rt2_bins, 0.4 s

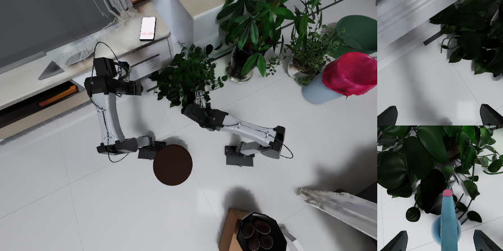R 226 -2 233, 73 19 -65, 23 -97 -3, 73. L 276 352 309, 49 -1 -87, -3 -100 0, 92. Camera -75 5 885, 26 5 -96, 7 -100 -4

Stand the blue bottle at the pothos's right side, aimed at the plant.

0 132 130 120 127 128 129 107 128 128 128 128 128 128 0
